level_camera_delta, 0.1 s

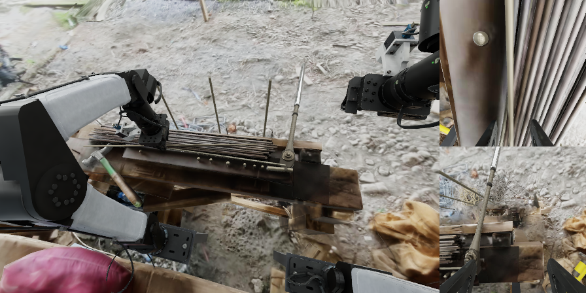R 285 340 251, 9 92 39, 97 1 -23, 77. L -234 500 275, 0 100 -4, 4 4 100, 37. Camera 563, -9 89 45, 100 10 0

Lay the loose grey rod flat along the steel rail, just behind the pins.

R493526532500505500495 L500508491494498500498
